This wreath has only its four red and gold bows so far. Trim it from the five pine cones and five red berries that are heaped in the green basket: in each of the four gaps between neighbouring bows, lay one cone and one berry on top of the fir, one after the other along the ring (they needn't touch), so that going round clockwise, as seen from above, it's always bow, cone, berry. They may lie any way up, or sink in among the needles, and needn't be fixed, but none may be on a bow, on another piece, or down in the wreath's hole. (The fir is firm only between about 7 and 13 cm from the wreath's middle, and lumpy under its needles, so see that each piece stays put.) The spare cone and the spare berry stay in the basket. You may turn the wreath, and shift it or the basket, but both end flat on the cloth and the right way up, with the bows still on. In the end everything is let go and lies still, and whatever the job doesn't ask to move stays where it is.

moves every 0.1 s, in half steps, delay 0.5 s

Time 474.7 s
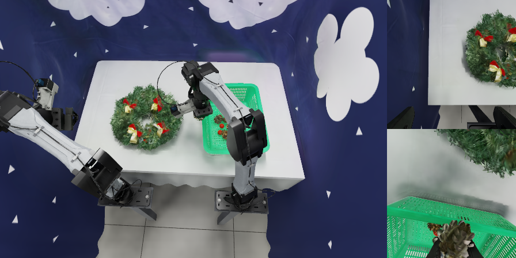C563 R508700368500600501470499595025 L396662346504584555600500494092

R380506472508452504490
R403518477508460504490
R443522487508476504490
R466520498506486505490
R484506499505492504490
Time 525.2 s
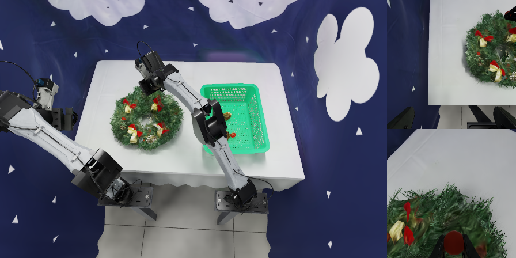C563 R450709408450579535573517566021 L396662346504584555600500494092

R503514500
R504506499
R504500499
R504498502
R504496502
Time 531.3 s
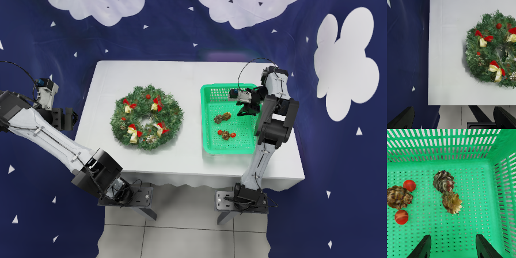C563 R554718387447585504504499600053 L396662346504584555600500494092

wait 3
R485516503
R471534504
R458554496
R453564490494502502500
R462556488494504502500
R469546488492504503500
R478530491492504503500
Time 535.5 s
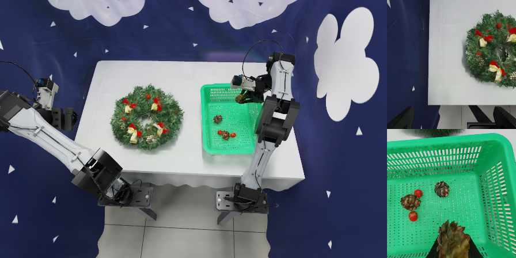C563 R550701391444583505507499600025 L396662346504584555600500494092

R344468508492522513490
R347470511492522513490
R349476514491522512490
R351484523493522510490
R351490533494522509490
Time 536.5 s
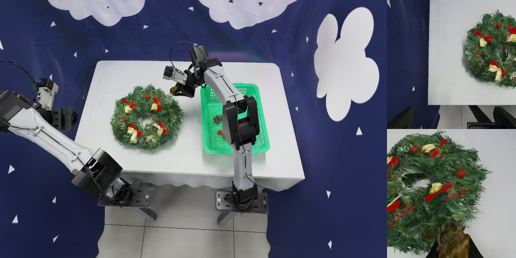C563 R481700398433573511516500599025 L396662346504584555600500494092

R414524531501518504490
R455528526501516502490
R481520524506514501490
R495500521508510501490
R503496510506508498490
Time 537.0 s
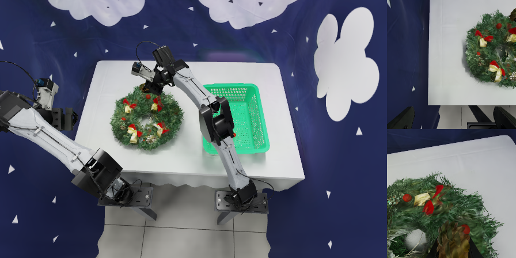C563 R448702403429569514523503597025 L396662346504584555600500494092

R505490506503506498490
R502484506506506498490
R502482506506504498490
R502482506506504498490
R501482504504502499490
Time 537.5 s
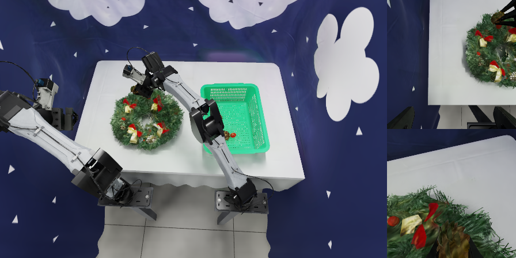C563 R439709405429568517528505596025 L396662346504584555600500494092

R500482503
R498480501
R497478502
R497478502
R497482502
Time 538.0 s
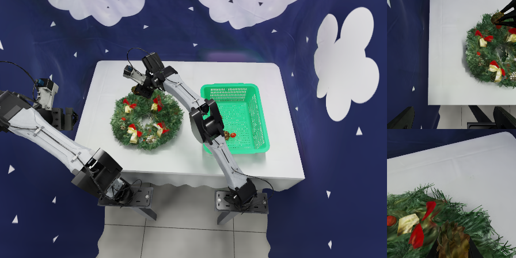C563 R440710406430569519530504595025 L396662346504584555600500494092

R498488501
R500494500
R500496500
hold
hold
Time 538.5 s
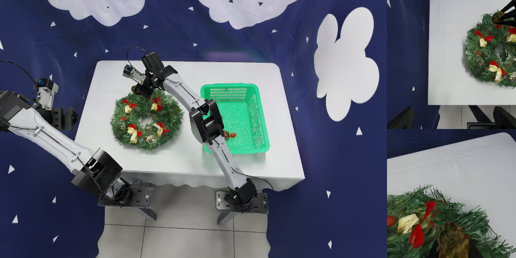C563 R440709406431569520530503595025 L396662346504584555600500494092

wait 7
R500520500
R500544500
R502568496
R507586490495500496490
R509572488495500496490
R509556488494500495490
R506530491
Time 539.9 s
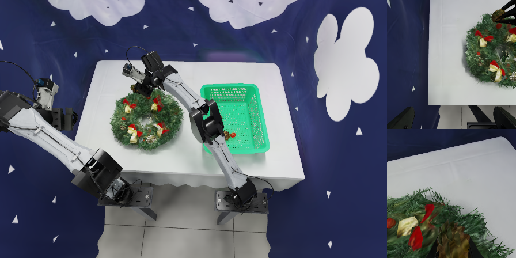C563 R439708408429567522530501595025 L396662346504584555600500494092

R505520494
R505520494
R504520492
R505520494
R505520494
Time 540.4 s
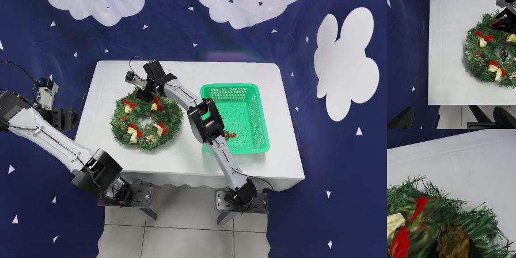C563 R439718407430568521530502595025 L396662346504584555600500494092

R505518494
R504512495
R500504497
hold
R500496500
R500496500
hold
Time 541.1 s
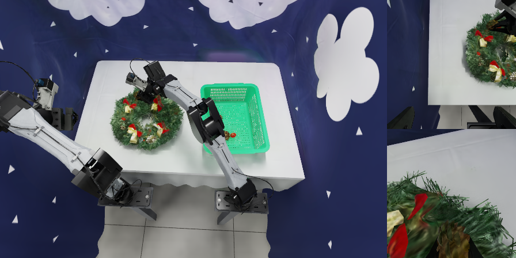C563 R440721406430569520530503595025 L396662346504584555600500494092

R500496500
R500496500
hold
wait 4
R500500500500500500514
R500500500500500500514
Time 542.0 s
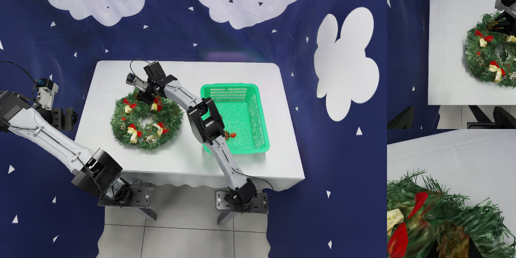C563 R440721406430569520530503595025 L396662346504584555600500494092

R500500500500500500512
hold
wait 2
R495450506505500504500
R491400512510500507500
R502356509512500509500
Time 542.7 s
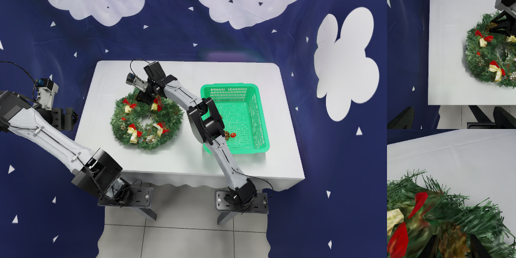C563 R440721406430569520530503595037 L396662346504584555600500494092

R512328506514500509500
R559358489511498504500
R599400479510496503500
R635462465501494494500
R654508466496496491500
R655532460493494488506
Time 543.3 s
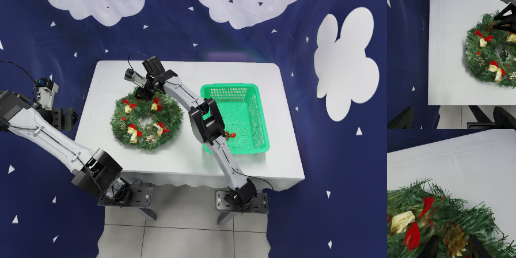C563 R441711405431569520530503595037 L396662346504584555600500494092

R650536454493490488506
R648524448496488491505
R648518445497486492500
R647516444495486494500
R643516444495486494500
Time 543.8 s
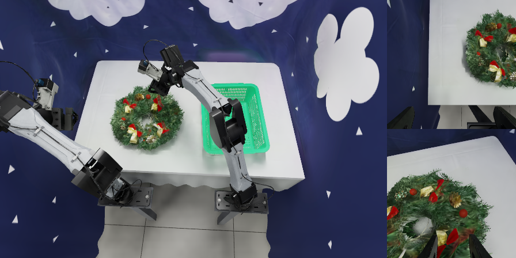C563 R463694397432570521530501595039 L396662346504584555600500494092

R642514447498484494500
R642508450499484496500
R642504453502484496506
R640504454505482496506
R639506452505482496505
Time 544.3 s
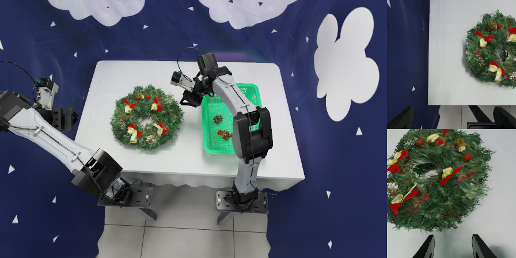C563 R499698384438578514528505596045 L396662346504584555600500494092

R639506452505482496500
R639514452505480496500
R638522455505480494500
R594564466506480491500
R548604474503480490500
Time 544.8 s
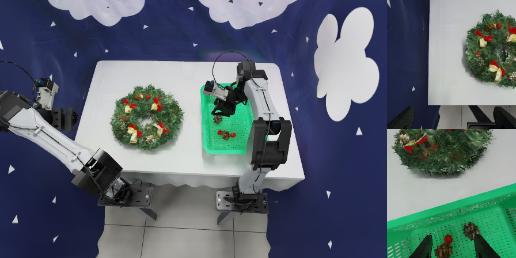C563 R528697374442581509526508596050 L396662346504584555600500494092

R499618478495482494500
R474604482490490497500
R468576491489494498500
R473556490487498502500
R487538492487502502500
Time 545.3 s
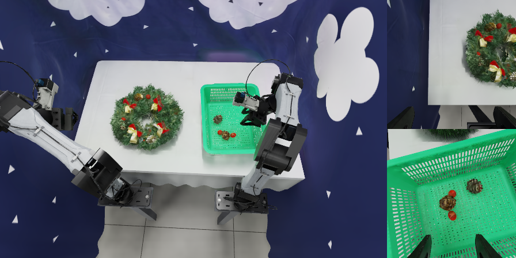C563 R553701364445583509522504598052 L396662346504584555600500494092

R494528492487504502500
R498522494487504502500
R499520496488504504500
R499520496488502504500
R499520496490502503500
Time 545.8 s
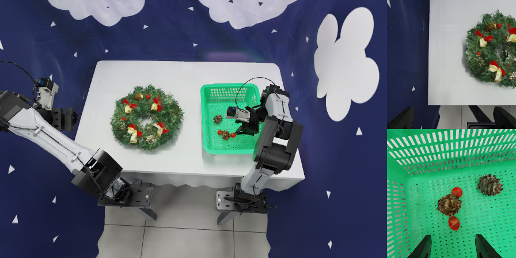C563 R549716363448585506514501599052 L396662346504584555600500494092

R500518497490502503500
R500512497494502502500
R500506500
hold
hold
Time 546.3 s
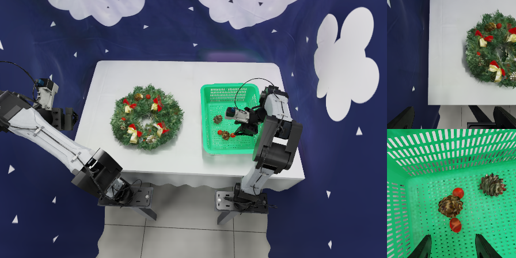C563 R549717363447585504514504599052 L396662346504584555600500494092

R490520500
R478538501
R464556494
R456562490494500502500
R461554491494502502500
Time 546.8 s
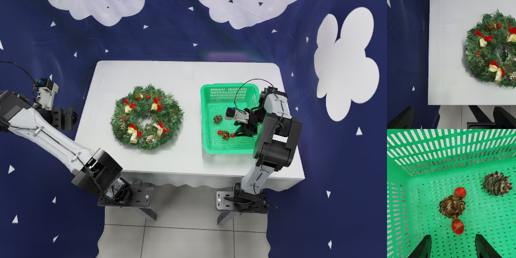C563 R549719362447585503515506599052 L396662346504584555600500494092

R467542492494502502500
R475528493495504504500
R481522494
R486512495
R489504496
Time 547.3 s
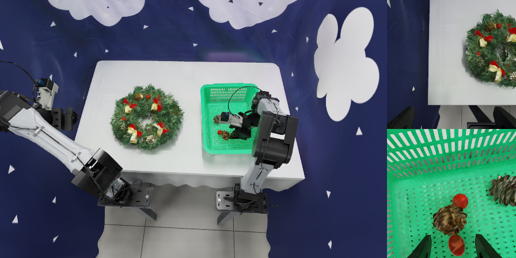C563 R544728363448585504514504599052 L396662346504584555600500494092

R492500496
R493500498
R493498498
R493498500
R494498499
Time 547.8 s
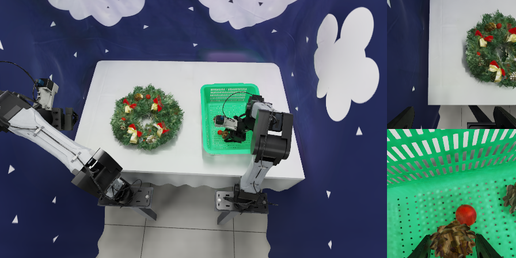C563 R541734362448585503516507599052 L396662346504584555600500494092

R497498500
hold
hold
hold
R500500500500498500460
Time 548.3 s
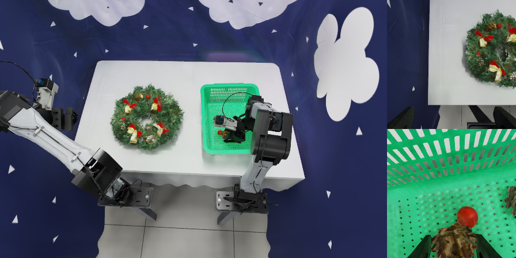C563 R540734362447585502516507599052 L396662346504584555600500494092

R500500500500498500460
R501500502502498499460
R501500502502500499460
R500500500500500500460
R518464514506500498490
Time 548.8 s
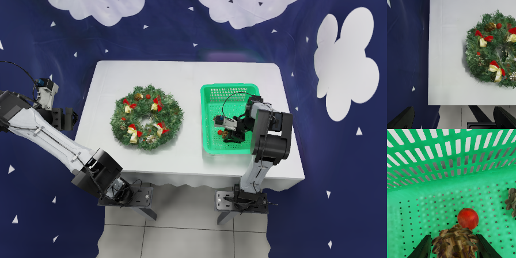C563 R540734362446584502516507599046 L396662346504584555600500494092

R536428528512500496490
R561390535515500494490
R583364535521500492490
R591354525523498491490
R589354519523496488490
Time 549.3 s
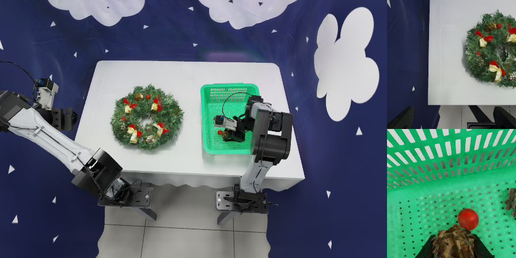C563 R540734361446584501515509598041 L396662346504584555600500494092

R537368527519498481490
R484380536516502478490
R420420539508508477490
R379452542501518477490
R362478542496526478490
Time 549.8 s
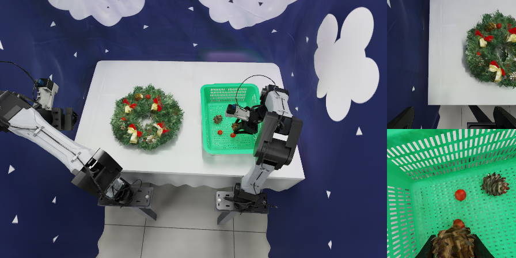C563 R550714362445583501518511598041 L396662346504584555600500494092

R363484544495532476490
R368488547494536475490
R370496553492538476490
R372502559494540475490
R370498563498538474490
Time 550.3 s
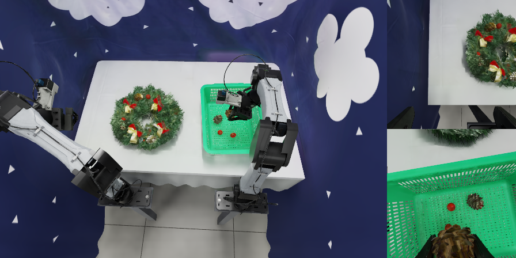C563 R537699369453588503514504599041 L396662346504584555600500494092

R371494565501536474490
R376494564504534475490
R403512557506532481490
R424528551508528484490
R466530535508522487490
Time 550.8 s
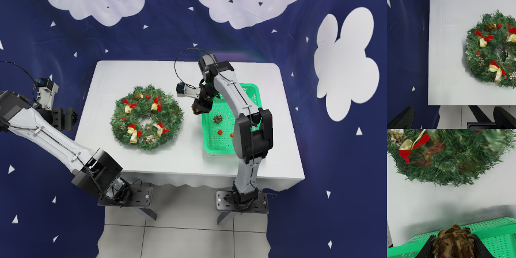C563 R504699377466594502524506597041 L396662346504584555600500494092

R490528530508516491490
R505510524509512496490
R511504514506508495490
R512502509505506494490
R511496512505506494490
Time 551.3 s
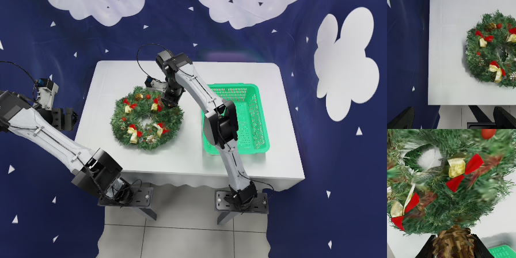C563 R479703384479598502535505593041 L396662346504584555600500494092

R510496510505506494490
R510496510505504496490
R507496510505504496490
R505496506
R504494505
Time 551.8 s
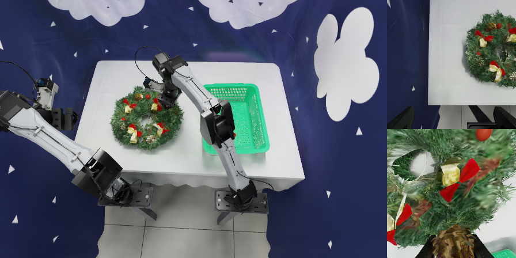C563 R477706386480598505539503592041 L396662346504584555600500494092

R501494504
R500494503
R500494503
R498494501
R498494501
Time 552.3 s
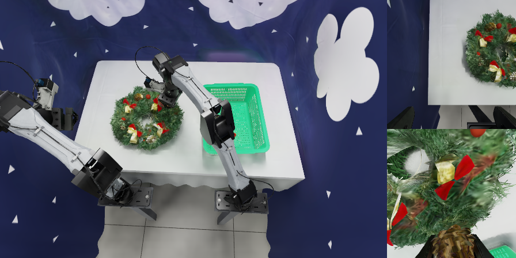C563 R479707387483598507541501591041 L396662346504584555600500494092

R498494501
R498494501
R498496501
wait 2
R500518500
R498536501
R502562493
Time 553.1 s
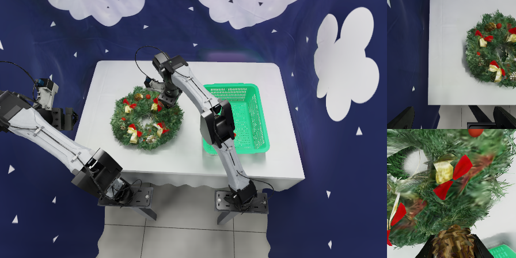C563 R479706387483598507541500591040 L396662346504584555600500494092

R508570487
R509558486
R509542486
R506526488
R508518487
R506506488
R508500487
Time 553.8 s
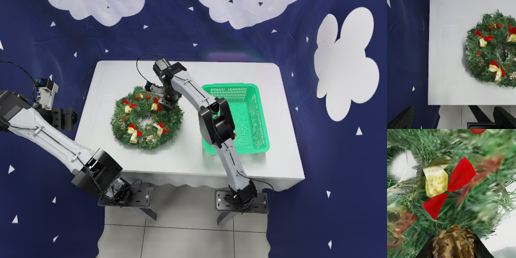C563 R478717389483598508541500591040 L396662346504584555600500494092

R506494488
R506494488
R504492489
R504492489
R504492492
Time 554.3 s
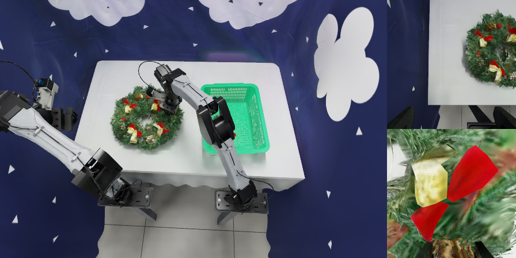C563 R478723388483598507541500591040 L396662346504584555600500494092

R501494494
hold
hold
hold
hold
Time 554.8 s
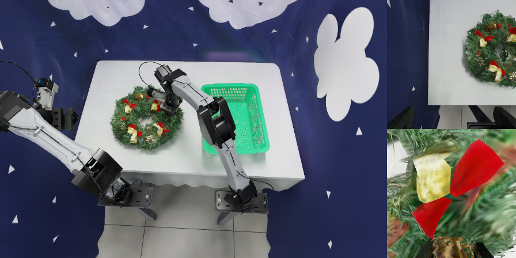C563 R478723387483598507541500591040 L396662346504584555600500494092

hold
R499500498500500500514
R500500500500500500514
R499500498498500501513
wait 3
R493456508505500504500
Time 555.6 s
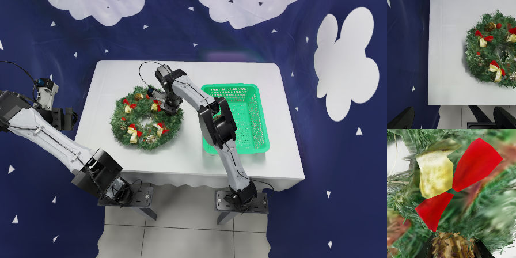C563 R479722387483598507541500591053 L396662346504584555600500494092

R487412517510500507500
R493368518512500509500
R499348516512502509500
R545376497508512504500
R583414488504522502500
R629466469495532494494
